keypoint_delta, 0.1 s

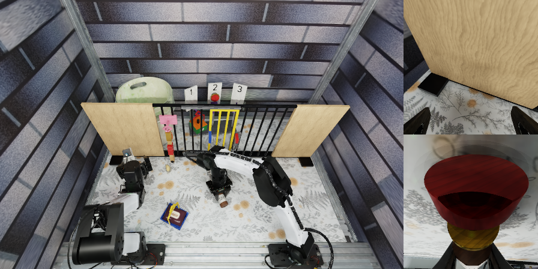R 96 862 350, 14 93 -33, 93 0 38, 36. L -306 778 487, -33 35 87, 93 -3 37, 95. Camera 886, 1 77 64, 100 -1 0

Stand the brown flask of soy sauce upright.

R500493499535499514469499487 L500500500500500500500500500
